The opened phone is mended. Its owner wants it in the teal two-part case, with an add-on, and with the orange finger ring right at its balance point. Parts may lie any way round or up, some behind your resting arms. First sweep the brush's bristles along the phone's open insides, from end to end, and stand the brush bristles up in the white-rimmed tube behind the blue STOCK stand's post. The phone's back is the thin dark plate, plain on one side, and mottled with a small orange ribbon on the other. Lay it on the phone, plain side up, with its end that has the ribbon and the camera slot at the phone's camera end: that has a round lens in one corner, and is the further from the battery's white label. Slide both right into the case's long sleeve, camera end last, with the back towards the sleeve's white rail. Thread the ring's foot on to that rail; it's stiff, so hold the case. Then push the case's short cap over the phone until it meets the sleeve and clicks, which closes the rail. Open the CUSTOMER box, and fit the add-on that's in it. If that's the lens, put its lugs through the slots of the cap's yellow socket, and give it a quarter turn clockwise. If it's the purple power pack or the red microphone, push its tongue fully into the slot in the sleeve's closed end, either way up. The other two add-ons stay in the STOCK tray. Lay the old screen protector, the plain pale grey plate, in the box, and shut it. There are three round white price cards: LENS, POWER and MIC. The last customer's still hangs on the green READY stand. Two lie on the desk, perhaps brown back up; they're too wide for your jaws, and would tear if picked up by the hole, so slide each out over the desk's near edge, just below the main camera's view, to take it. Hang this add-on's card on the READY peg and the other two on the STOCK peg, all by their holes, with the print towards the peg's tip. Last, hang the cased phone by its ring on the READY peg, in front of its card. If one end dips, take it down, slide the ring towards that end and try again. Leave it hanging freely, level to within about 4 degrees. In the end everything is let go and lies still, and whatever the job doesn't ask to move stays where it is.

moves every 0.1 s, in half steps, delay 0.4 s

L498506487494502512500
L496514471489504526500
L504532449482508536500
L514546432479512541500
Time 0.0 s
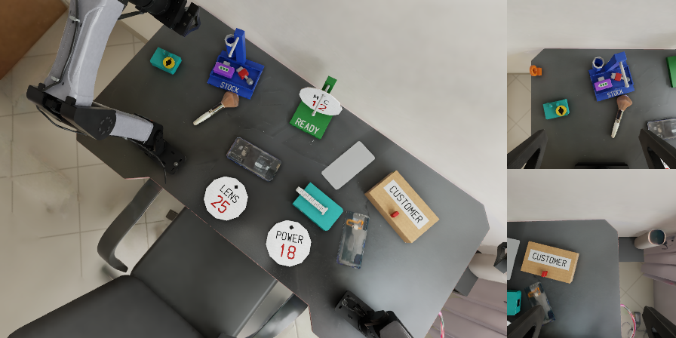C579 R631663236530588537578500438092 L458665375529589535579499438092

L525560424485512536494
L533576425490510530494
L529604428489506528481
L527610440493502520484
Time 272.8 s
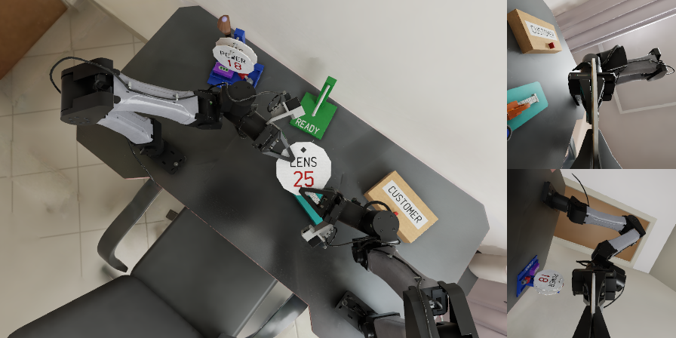C579 R526692275410494543489407464002 L522685292576516437489407464002

hold
hold
hold
R500498500502500499533
R500498500502500499533
R500498500502500499522
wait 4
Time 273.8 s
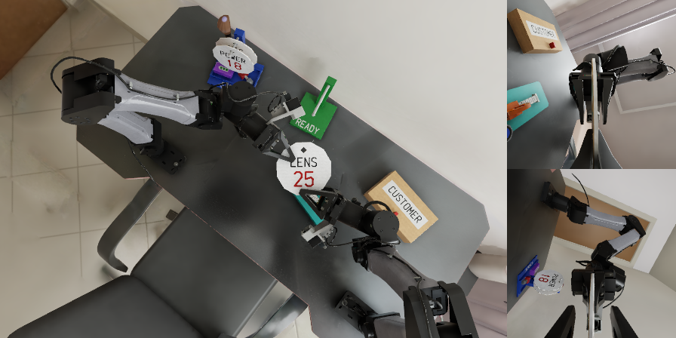C579 R526692275410494543489407464034 L523686292576516437490407464002

R502498499
R526494478501498502500 L487508510512506506498
R549490455504494502500 L477518520524510515498
R563496455494498502500 L482530533542512516498
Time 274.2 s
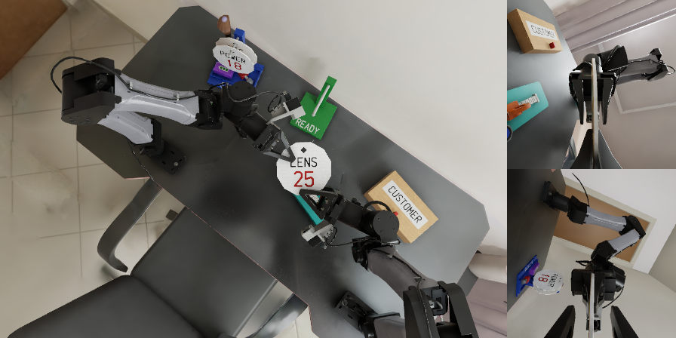C579 R526692275410494543488408463034 L523686292576516437490407464002

R563498467485502504500 L485534544555514513498
R545490486478510507500 L491552564573514510498
R532492503467518510500 L492568579586514508498
R517478512460520513506 L499586596601516504498
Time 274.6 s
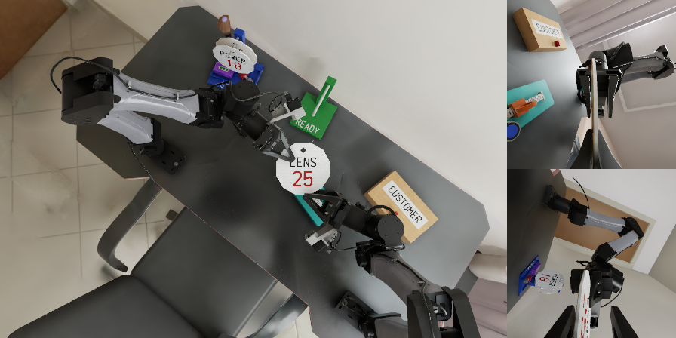C579 R530692271410495543488407464034 L523687294575522437491410458002

R510464517456522515506 L501602604610520502498
R512458519449526519510 L499610596607522502498
R516456521443530521507 L496606588601522501498
R520462520437536523511 L493594558586524501498
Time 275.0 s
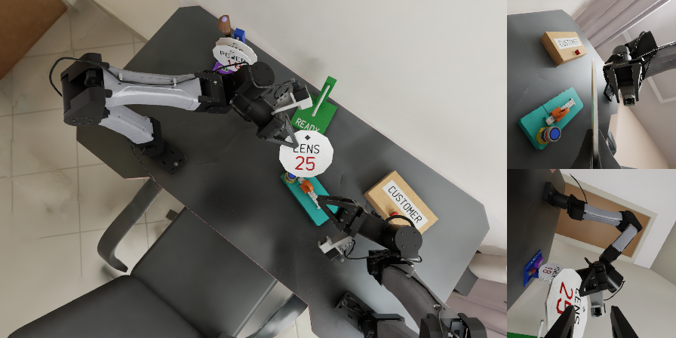C579 R536688268412495547488406468035 L525688303574540446487430430002

R524472519431540525508 L495582539573524497498
R529492518420546527513 L501556537552518499498
R533506518416550531509 L508534547534512499498
R538528514411554535515 L510522540517510502498
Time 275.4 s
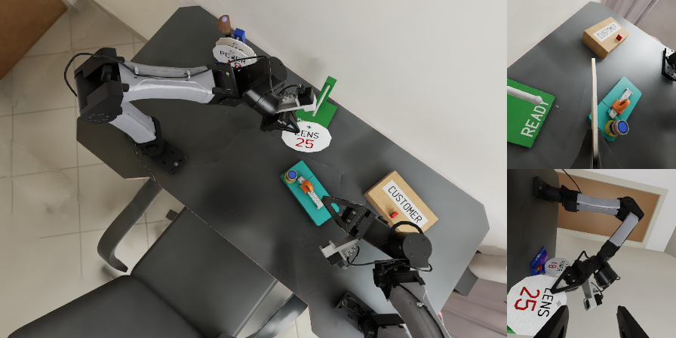C579 R538678268417497556493402484048 L528701316572560465478472406002

R542546509408558537511 L511512534505510504498
R542574506406560538517 L512500523503506500498
R541590504407560540511 L508498507501504502498
R540622503405562539513 L499502496
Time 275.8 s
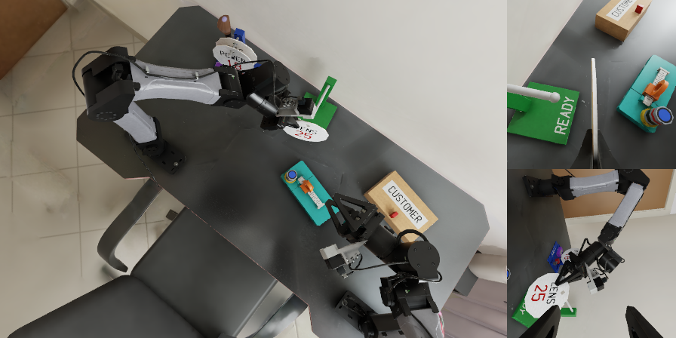C579 R540673267430510571506402519067 L530708322571567476470497405002

R536644501405562539508 L499502496
R532650499407560540506 L497504500
R528656497411558537500 L497504500
R529640496419556536500 L497504500
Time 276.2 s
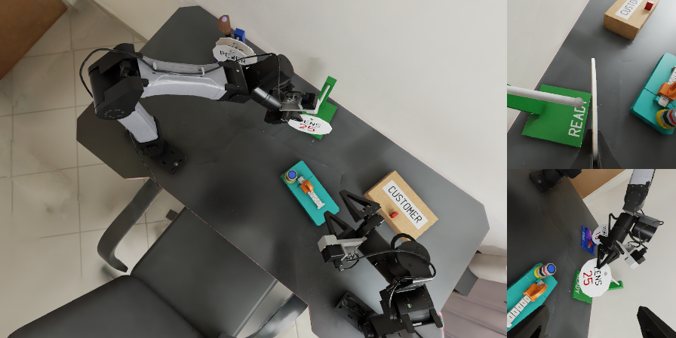C579 R544686266446534577530422555086 L532708326572566478470501405002

R528622497428554534500 L497504500
R518596504438546534500 L496504498
R507576510447540535500 L495508496
R505560516460534530500 L494508495496504505498
